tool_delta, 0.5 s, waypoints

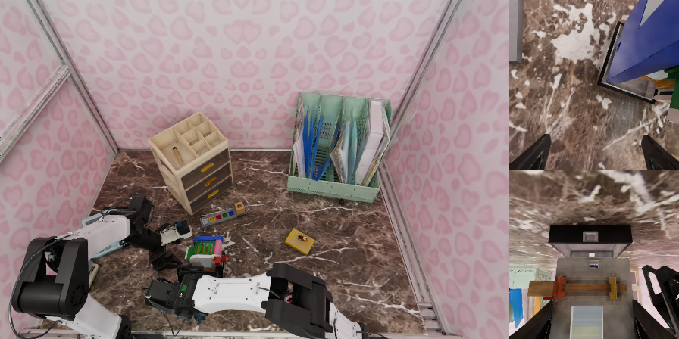R -155 820 302, 1 66 75, -100 -1 3, 76. L -255 861 364, 54 84 1, 27 -16 -95, 89. Camera 912, -1 77 63, 100 1 0

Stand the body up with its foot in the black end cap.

R507496506501501498486 L500500500500500500501
